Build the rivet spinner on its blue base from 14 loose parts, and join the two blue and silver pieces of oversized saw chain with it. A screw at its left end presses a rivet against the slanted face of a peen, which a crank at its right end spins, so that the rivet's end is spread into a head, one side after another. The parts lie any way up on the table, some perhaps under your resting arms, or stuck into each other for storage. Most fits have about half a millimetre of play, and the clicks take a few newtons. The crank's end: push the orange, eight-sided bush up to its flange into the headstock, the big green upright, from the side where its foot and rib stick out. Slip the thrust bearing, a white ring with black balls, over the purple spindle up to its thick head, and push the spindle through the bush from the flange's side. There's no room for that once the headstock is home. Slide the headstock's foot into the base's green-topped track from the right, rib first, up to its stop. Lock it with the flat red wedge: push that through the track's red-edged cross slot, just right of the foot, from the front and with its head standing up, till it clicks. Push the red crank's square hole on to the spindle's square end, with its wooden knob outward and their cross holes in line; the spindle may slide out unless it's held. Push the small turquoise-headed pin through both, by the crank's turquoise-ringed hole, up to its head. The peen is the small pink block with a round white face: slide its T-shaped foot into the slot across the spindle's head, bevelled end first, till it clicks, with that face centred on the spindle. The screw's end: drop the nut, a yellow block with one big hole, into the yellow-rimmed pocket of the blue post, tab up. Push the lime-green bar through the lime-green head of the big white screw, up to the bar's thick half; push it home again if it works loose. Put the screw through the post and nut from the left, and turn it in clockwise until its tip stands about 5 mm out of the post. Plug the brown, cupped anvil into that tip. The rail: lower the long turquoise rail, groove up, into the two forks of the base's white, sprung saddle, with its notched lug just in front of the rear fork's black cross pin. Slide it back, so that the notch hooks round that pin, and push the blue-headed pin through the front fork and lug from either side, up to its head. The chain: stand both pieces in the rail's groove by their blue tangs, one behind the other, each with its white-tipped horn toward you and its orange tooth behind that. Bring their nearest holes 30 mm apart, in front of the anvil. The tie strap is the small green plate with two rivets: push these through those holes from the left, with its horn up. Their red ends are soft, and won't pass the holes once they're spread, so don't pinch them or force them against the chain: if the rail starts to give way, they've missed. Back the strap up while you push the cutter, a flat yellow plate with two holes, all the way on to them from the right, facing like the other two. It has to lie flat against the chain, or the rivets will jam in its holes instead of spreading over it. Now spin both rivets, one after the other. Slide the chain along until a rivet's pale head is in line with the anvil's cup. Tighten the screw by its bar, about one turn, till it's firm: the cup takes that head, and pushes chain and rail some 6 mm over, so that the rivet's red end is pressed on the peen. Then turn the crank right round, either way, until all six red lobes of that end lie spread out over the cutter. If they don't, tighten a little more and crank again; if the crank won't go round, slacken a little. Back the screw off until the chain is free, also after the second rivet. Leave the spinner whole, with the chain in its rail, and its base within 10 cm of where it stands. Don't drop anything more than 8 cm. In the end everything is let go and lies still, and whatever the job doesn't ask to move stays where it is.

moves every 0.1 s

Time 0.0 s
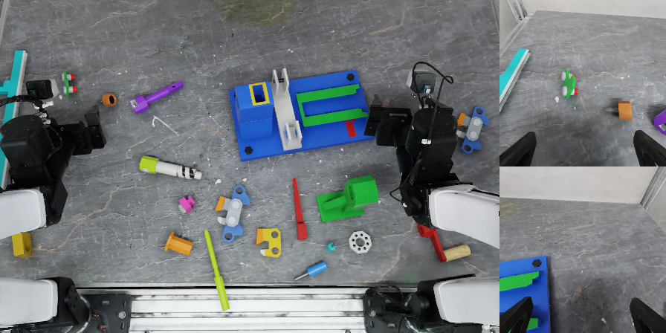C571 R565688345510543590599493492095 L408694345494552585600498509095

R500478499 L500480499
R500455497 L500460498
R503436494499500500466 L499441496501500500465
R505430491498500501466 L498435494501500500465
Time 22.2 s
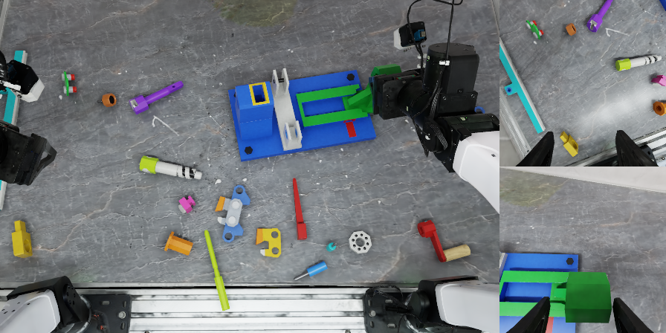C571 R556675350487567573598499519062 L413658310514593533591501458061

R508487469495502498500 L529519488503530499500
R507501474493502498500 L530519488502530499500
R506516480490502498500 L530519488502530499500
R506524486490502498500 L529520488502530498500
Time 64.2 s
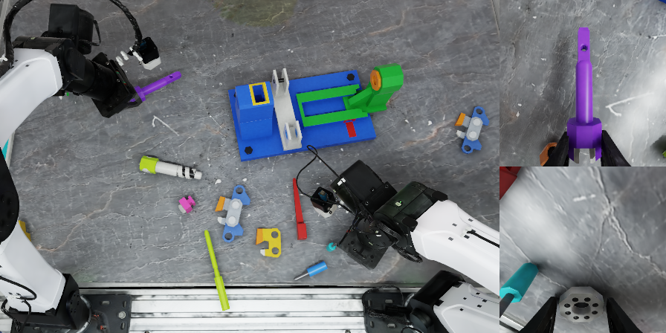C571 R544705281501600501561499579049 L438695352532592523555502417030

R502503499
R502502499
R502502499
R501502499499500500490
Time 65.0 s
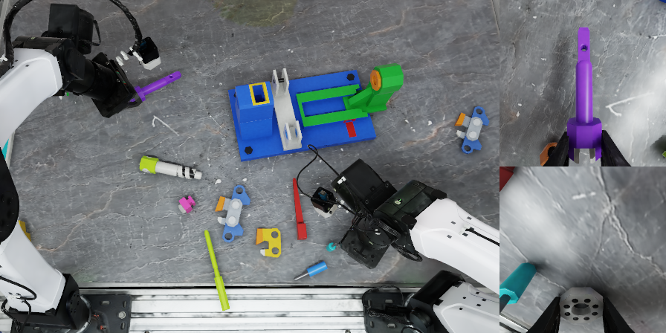C571 R544706281501600500561500579040 L438695352532592523555502417030

hold
R501501499500500500461
R501501499500500500461
R501501499500500500462
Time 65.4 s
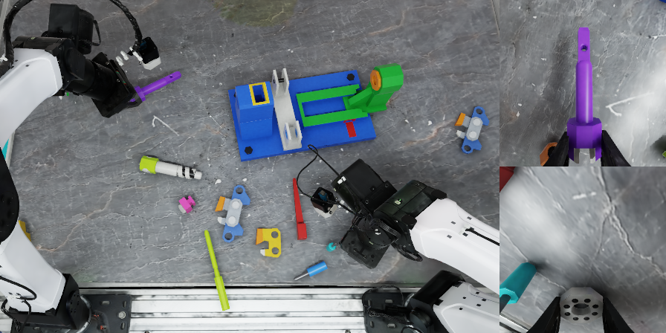C571 R544706281501600500561500579040 L438695352532592523555502417030

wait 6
R500483501 L518490497503505496490
R500465502 L536478494507509491490
R496454512500500505490 L546472492509511488490
R492450521501499510490 L549466490510511486490
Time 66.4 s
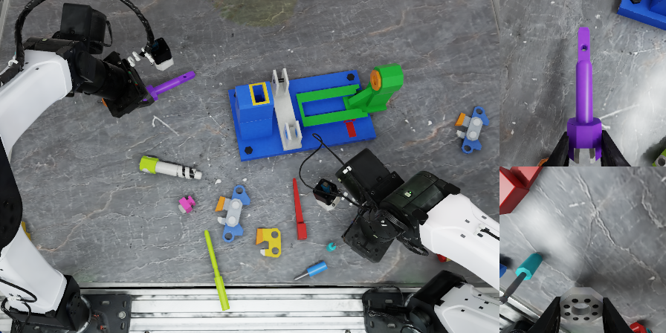C571 R544697284499600501562500579040 L447692351538589524549503413030

R492455521500497513490 L544464489510510486490
R493470510498495510490 L530473492507506489490
R490470510498494511490 L530475491506507489490
R488468514498494513490 L532476490506507488490
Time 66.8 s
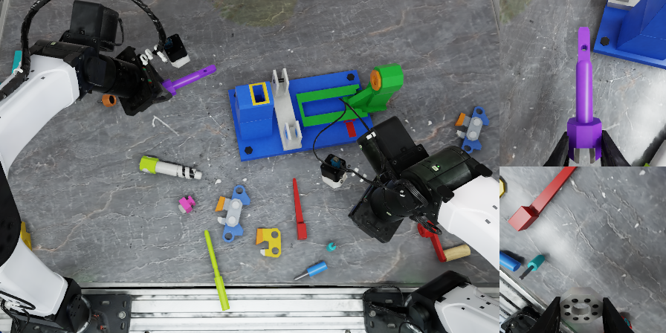C571 R543688290489599502561506579040 L456685350547584528543506410030

R485461522500495516490 L539472488507509487490
R486469517500496513490 L531474489506507489490
R485469515500495513490 L532472490507507488490
R485467515499495514490 L532471490507507488490
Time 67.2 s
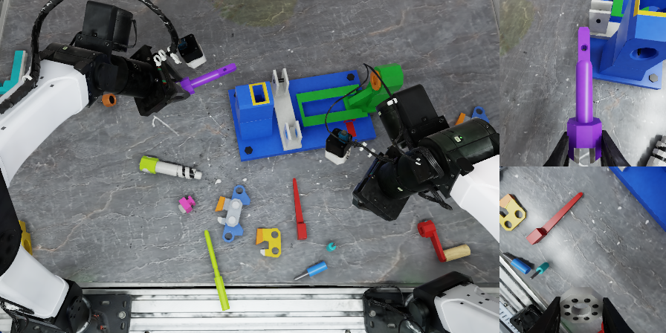C571 R541679297478597502559512580040 L465680349556578528537507407030

R485461522499495516490 L538469489508509487490
R486468517500496513490 L531473490506507489490
R485468515500495514490 L531472490507508488490
R485467514499495515490 L532471490507508487490
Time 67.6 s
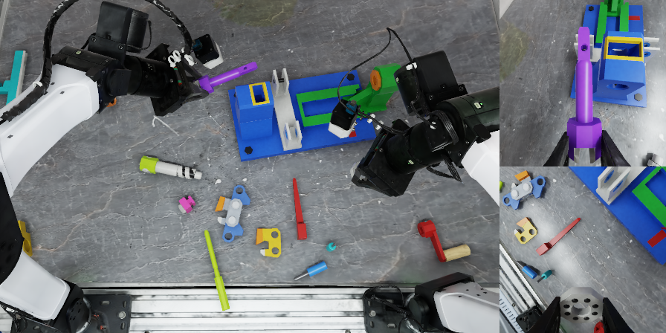C571 R539671304467594502556518581040 L474676347563572527531509405030

R484459521500495518490 L538467489509509486490
R485467517500496514490 L531471489507508488490
R484467515500495515490 L531474489508508488490
R484465514499495516490 L532477490508508487490
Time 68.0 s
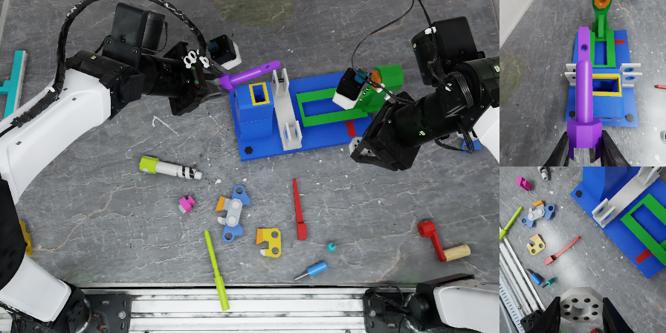C571 R537662311456590502552523582040 L484671345571565526524512404030

R483459521500496518490 L537478488509509486490
R485467515500497515490 L530481489507508488490
R484468514500496516490 L531483490508509487490
R483467515499496517490 L533487491508509487490
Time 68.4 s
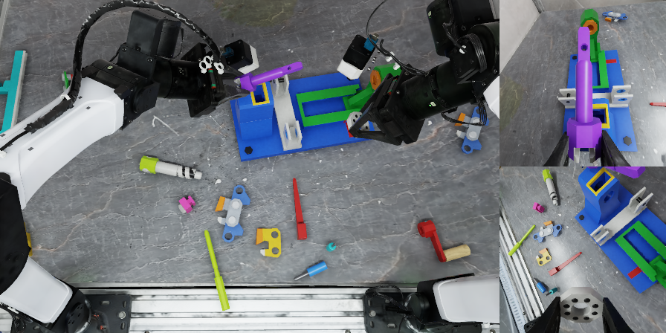C571 R534654319445584503547528583040 L493667343579556525519517403030

R482461525500496519490 L538491490508510486490
R480469531500496522490 L531495490506508489490
R480479529500495524490 L518497493503506492490
R481488523499495522490 L507495496502503495490
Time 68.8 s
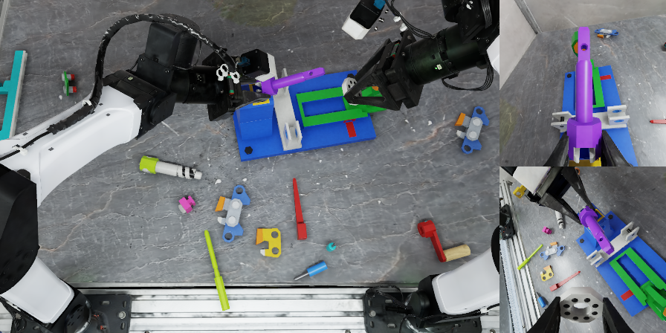C571 R531649329432574502541535584040 L501667341584549522514521403030

R482492520500495520490 L504495497501502496490
R483490519503496518490 L502497497501502497490
R485489518504497516490 L502497497500501497490
R487490516504498514490 L501499496
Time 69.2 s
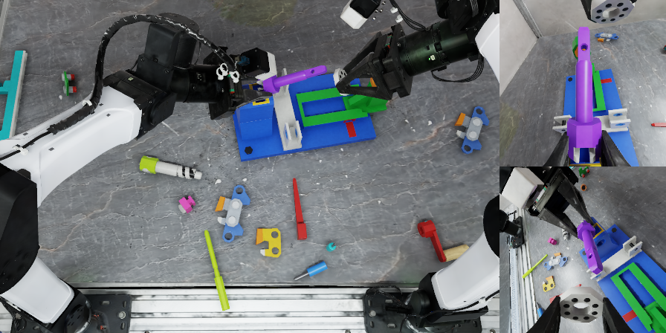C571 R529651334424565499534541585040 L502666341586547522513522403030

R489490514503498512490 L501500496
R490490513503498511490 L500499498
R490491512503498511490 L500497499
R491491512503498510490 L499497500
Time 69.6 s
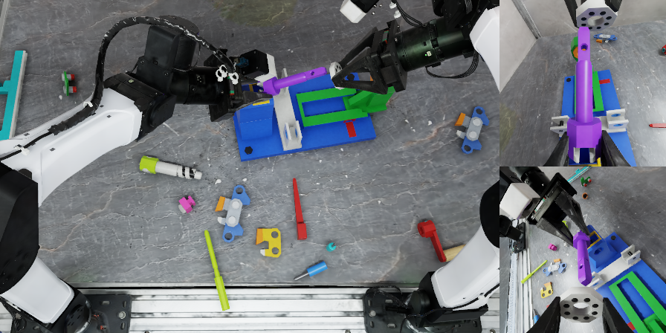C571 R527651338420560499531542585040 L502666340586546522513521403030

R491491512503498510490 L499498500
R492491509502499509490 L500498500
R493490507502499507490 L500498499
R494489504502499506490
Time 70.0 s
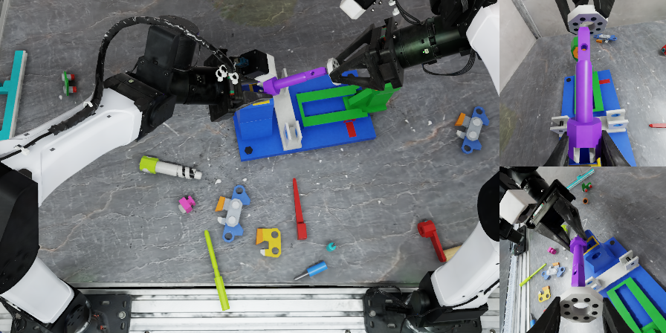C571 R527652339418557500529542586040 L502666340586546521513521403029

R494489503501499506490 L499498500
R494490503501499505490 L499498500
R494490503501499505490
R495492502501499504490
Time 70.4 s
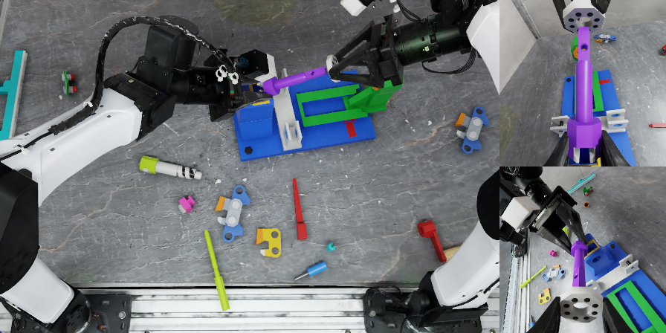C571 R526650340416555500528542586040 L502666340586546521513521403029

R496495501500499503490
R498497500
hold
hold
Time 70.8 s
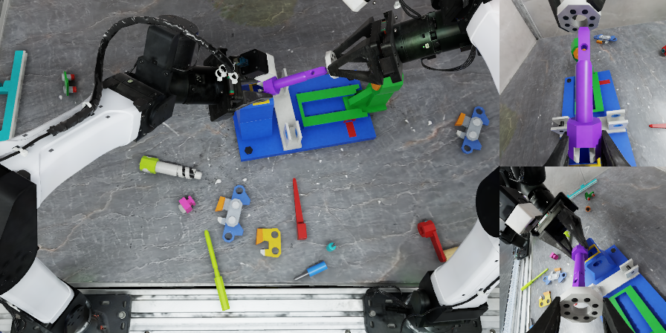C571 R525649341415553500526542587040 L502665340586546522513521403029

R500501498
hold
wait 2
R498502498500501500490
R496503497499502501490
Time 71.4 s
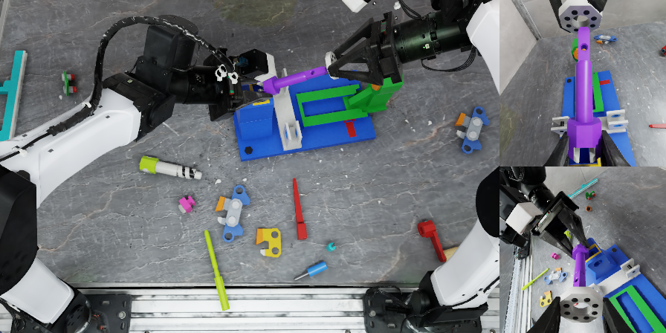C571 R525650341415553499526543586040 L502665340586545522513521403029

R496504497
R497500497
R497494498
R497493497
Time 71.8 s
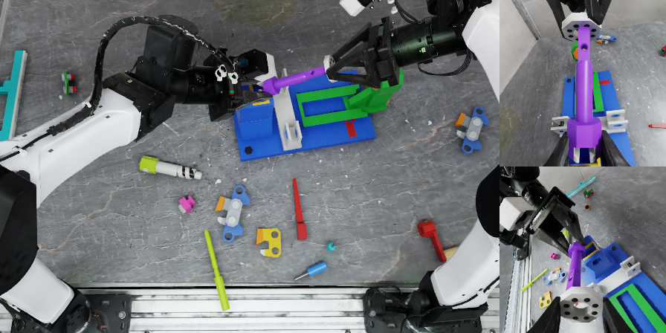C571 R525652341415553500527545585040 L502665340586546522513521403029

R497493496
R497493496
R498494497
R499497498
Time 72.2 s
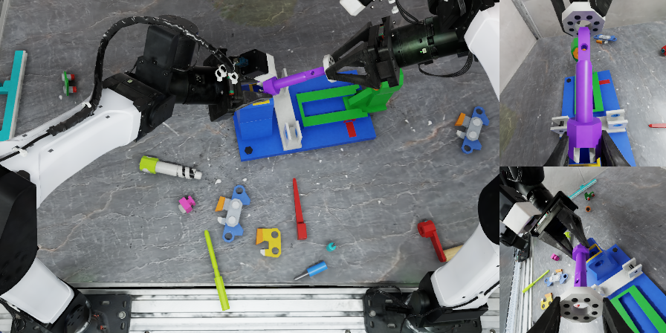C571 R525650340415552501527544586040 L502666340586546522513521403029

hold
hold
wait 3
R499502500
R497503501
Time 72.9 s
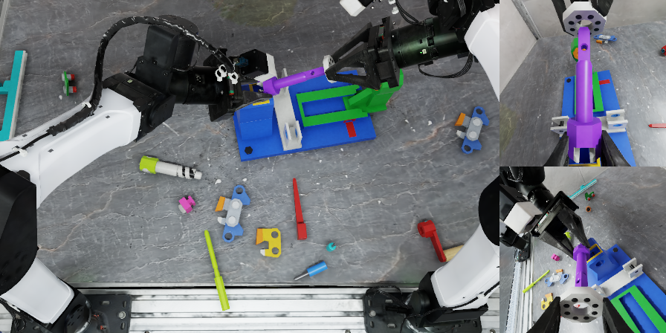C571 R524650340415552500527544585039 L502666340586546522513521403029

R498502501
R498501501
hold
hold
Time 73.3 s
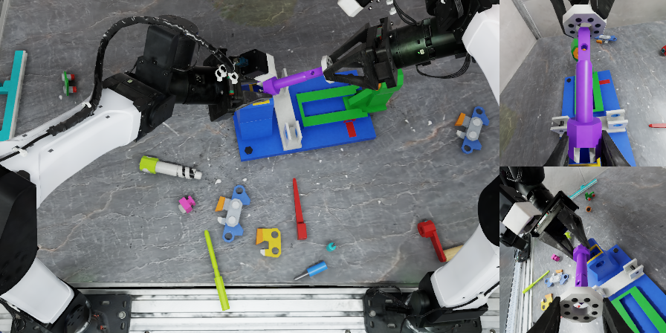C571 R524651340415552500527544585039 L502666340586546522513521403030

hold
hold
R498502500
R497503500
R497503500
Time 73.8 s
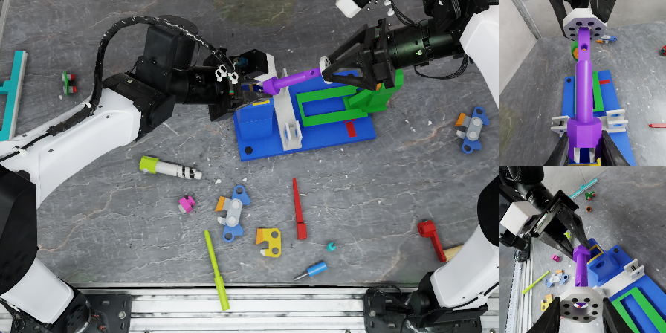C571 R523651340415552500527545585039 L502666340586546522513521403030

hold
hold
hold
hold
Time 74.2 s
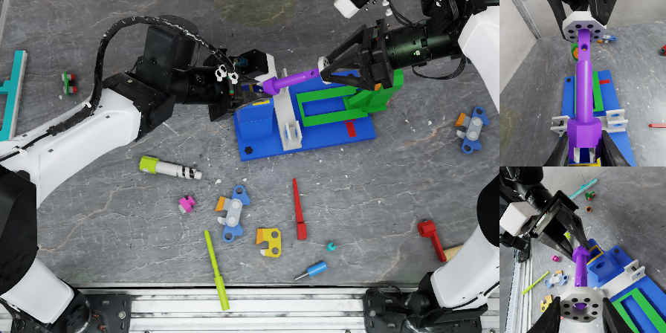C571 R523651340414552500527545585039 L502666340586546522513521403030

hold
R498501500501500500508
R496502500
R495502500
R494503500
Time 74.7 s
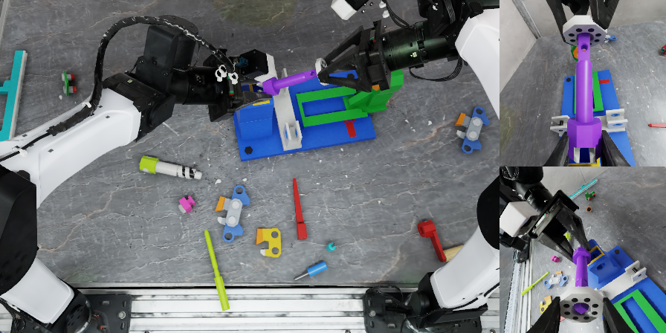C571 R522652339414552500527544585040 L502666340586546522513521403030

R494504501
R495503501
R495503501
R494504501
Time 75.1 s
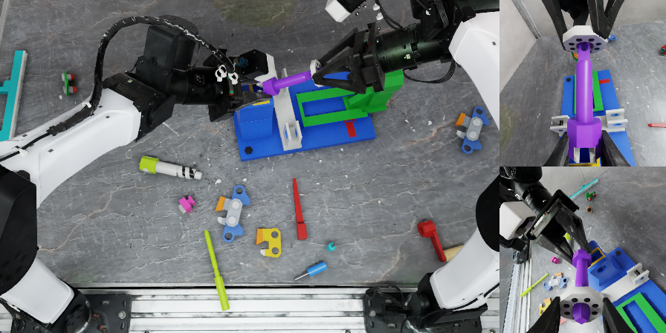C571 R520653339414551500527545585040 L502666340586546522513521403030

R495503501
R494503501
R494504501
R495503501
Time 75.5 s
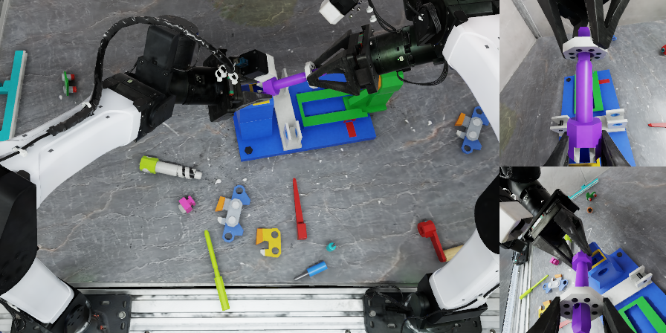C571 R518655339414551500526545585040 L502666340586546522513521403030

R497502501
hold
hold
hold
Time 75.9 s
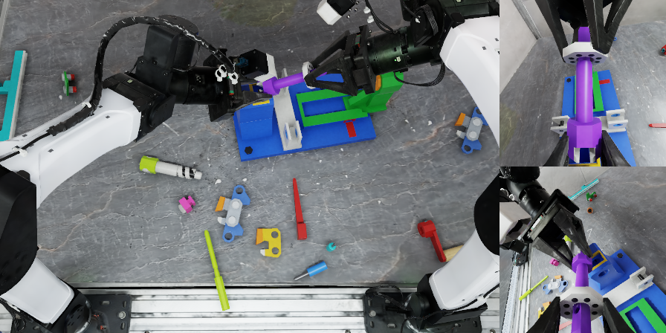C571 R517655340414551500526545585040 L502666340586546522513521403030

hold
R499502500
R498502500
R496503500
R496503500
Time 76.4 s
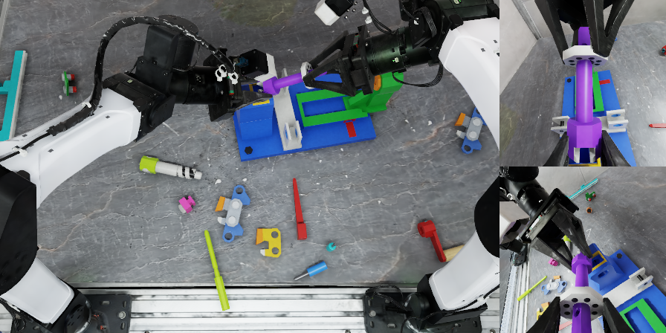C571 R516655340414551501527544586040 L502666340586546522513521403030

R497503500
R498502500
R499501500
hold
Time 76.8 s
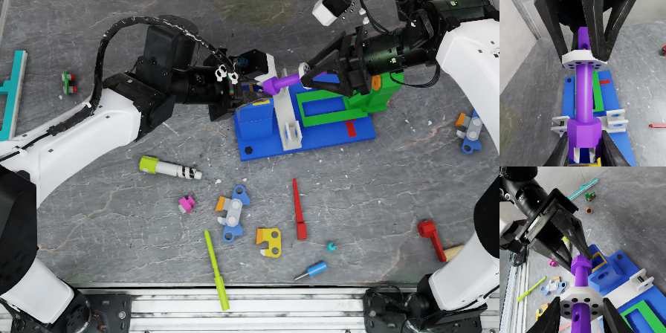C571 R516655340414551501527544586040 L502666340586546522513521403030

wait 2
R498502500
R495504500
R494505500
R493505500
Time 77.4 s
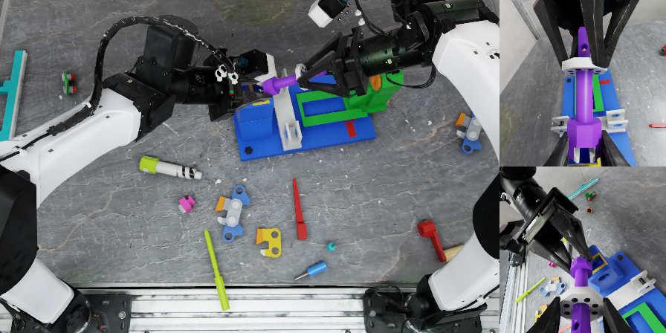C571 R514656340414552501527544586040 L502666340586546522513521403030

R493505500
R493505500
R493505500
R493505501
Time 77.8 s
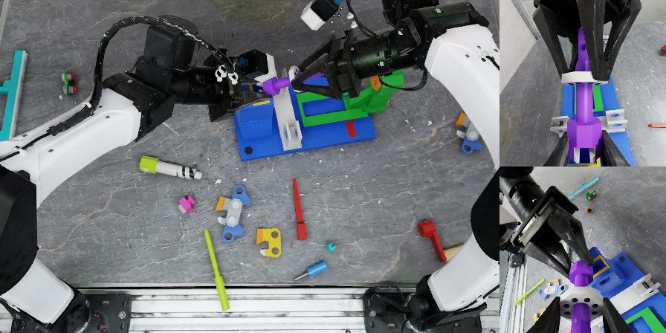C571 R512658340414552500527544586040 L502666340586546521513521403030

R494504501
R493505501
R493505501
R493505501
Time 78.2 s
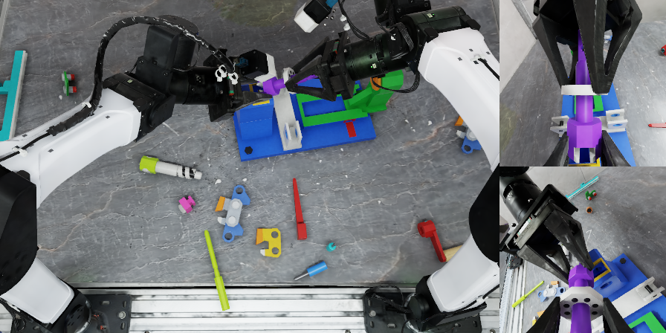C571 R510659340415552501527544586040 L502666340586546522513521403030

R495503501
R497502501
R499501500
hold
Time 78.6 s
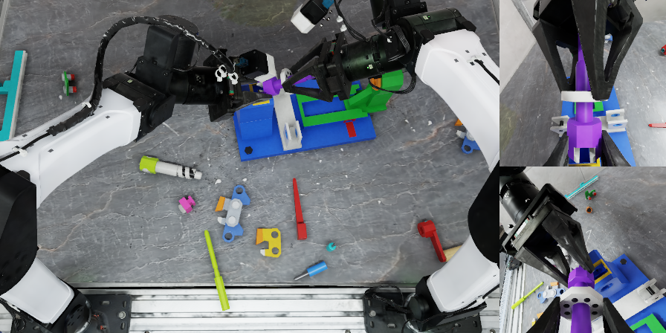C571 R509660340415552501528544586040 L502666340586546522513521403030

hold
hold
hold
R500500500500499500514
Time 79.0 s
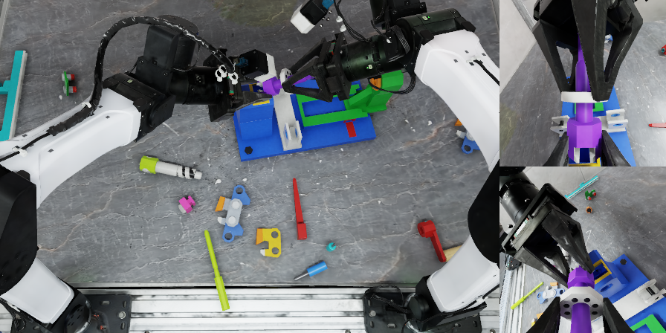C571 R509660340415552501528544586042 L502666340586546522513521403030

R500500500500499500513
R500500500500499500508
hold
hold
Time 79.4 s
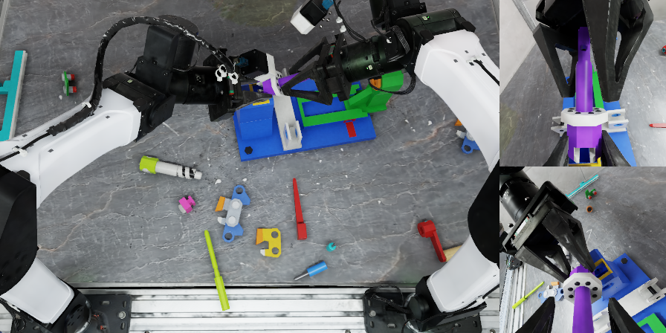C571 R509660339415553500528544585052 L502666340586546522513521403030

hold
R500499502
R500499502
R512492503
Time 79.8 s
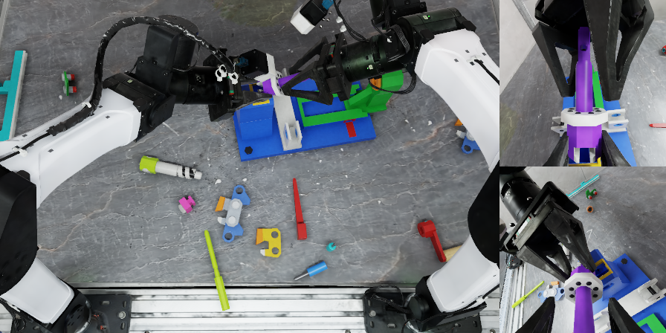C571 R509659339415553500527543586052 L502666340586546522513521403030

R525485502
R524487501
R532487500
R534488496496500501500
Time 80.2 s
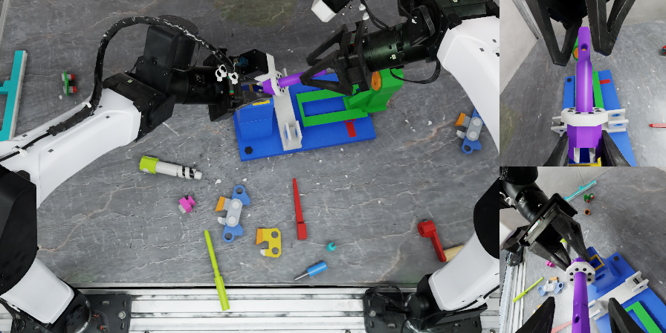C571 R517653341415553502527540587052 L502666340586546522513521403030

R527490496496499501500
R530492496498499499495 L507500502503498506490
R534495496500498496495 L514501504505494513490
R527499497500498497495 L513500505505494513490
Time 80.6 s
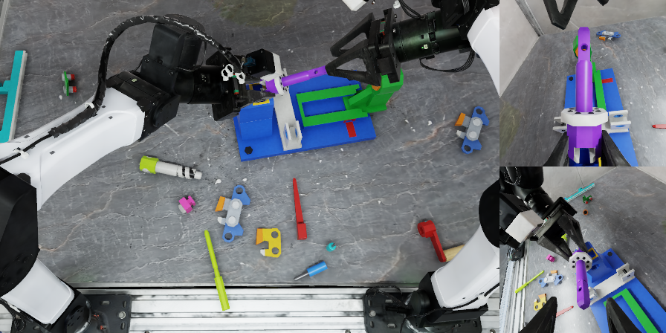C571 R526647342415553504527536589048 L505664340584549525515524404030

R532501499504497492495 L515502507506493516490
R537506501508496488495 L511510510506490521490
R531508501506497488495 L506513510504491518490
R537509502508497486495 L507516509504490520490
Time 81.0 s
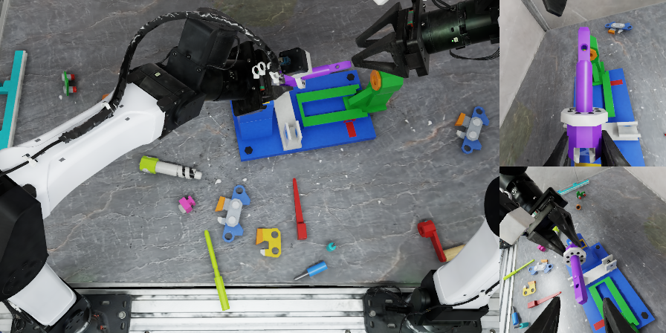C571 R535645343419558508527524593041 L510662342575556534517533407030

R541509503510497484495 L507519509504489523490
R533509503508498487495 L505517510503491520490
R538510504509498486495 L507516508505491521490
R541510504511497484495 L504518509505489524490
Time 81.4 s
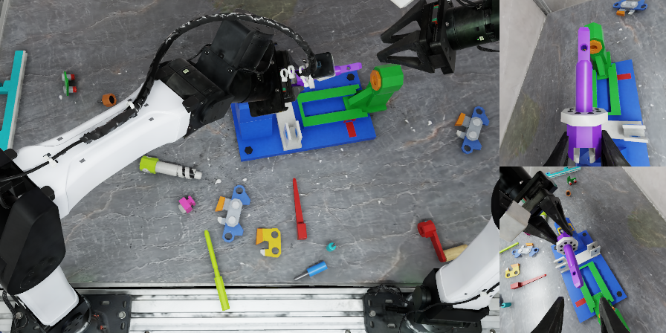C571 R545644345426566515527509596034 L515663343563566542518540410030

R544511506514496481495 L507523511506488525490
R546513507516497480495 L508529509506489525490
R540519506511498485495 L500544506504491520490
R535522505507499491495 L494553506502493515490
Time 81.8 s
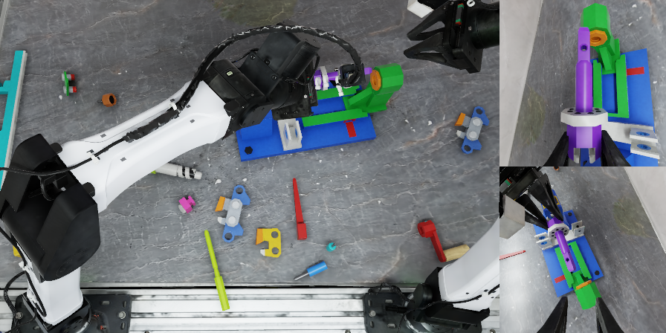C571 R556647347435573523524491597027 L520669344548572550516549414030

R531523504503501496495 L491557506501495510490
R526532504498503502495 L494543506501497506490
R521541505493504507495 L497526506501498504490
R516547506490505511495 L499510507502498502490
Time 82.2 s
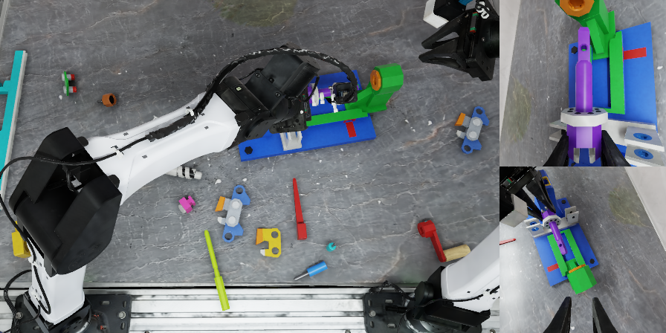C571 R564655348436572525526491596020 L519680344543576550515548414030

R513551507489505514495 L500505506503498501490
R510552506489506515495 L499506505502498502490
R509550506489506515495 L498507504
R506535504492505512495 L497508503
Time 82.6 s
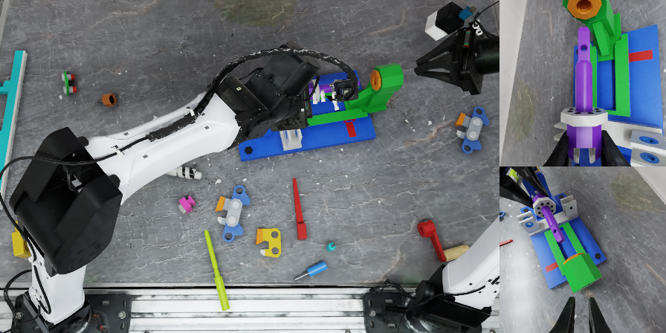C571 R567670351428567521531504595014 L519680345542574552516550415030

R506535504492505512495 L498508502
R506537502491505513495 L499506501
R507543502490506515495 L499503500
R507539500490505513495
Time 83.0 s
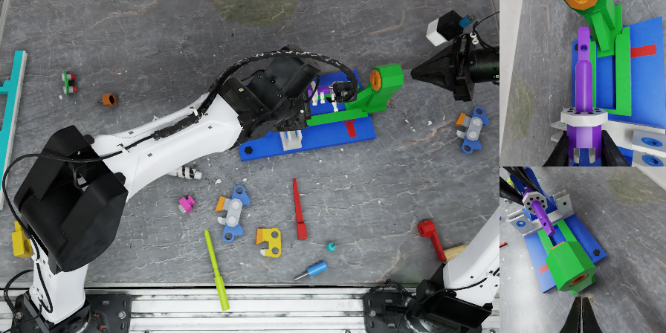C571 R569680353423560520534513593002 L518682346540575552516550415030

R505535498491505512500
R504527499493504510500
R503524498493504510500
R503524497492504509500
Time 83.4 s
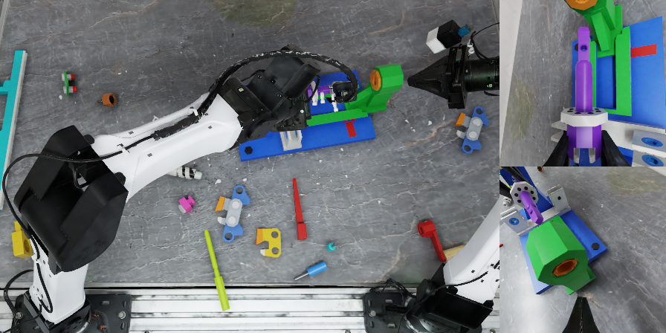C571 R571687353419555519535520591000 L518682346540575552516550415030

R504522497493504508500
R504518497494503507500
R503516497494503507500
R503515497494503506500
